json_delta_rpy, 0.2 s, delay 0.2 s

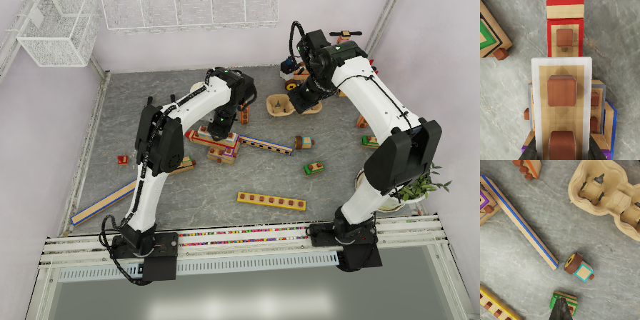R 339 -181 219, 25 17 -95, 52 -85 -1, 0. L 335 70 99, 4 26 -96, 94 -35 -6, 31. Camera -163 7 844, 47 -1 -88, -6 -100 -2

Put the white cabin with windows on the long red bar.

{"left": {"position": {"x": 0.1, "y": 0.1, "z": -1.3}, "rotation": {"roll": -0.1, "pitch": -0.2, "yaw": 0.3}, "grip": 0.00}}
